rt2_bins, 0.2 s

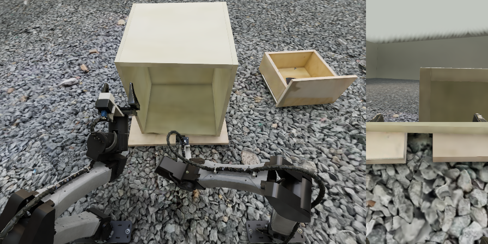R 241 18 79, 67 4 -74, 2 -100 -4, 92. L 352 211 388, 86 0 51, -1 -100 2, 74. Camera -84 7 828, 57 1 -82, 0 -100 -2

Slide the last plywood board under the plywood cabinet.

0 128 128 128 128 128 128 1 128 128 128 128 128 128 50
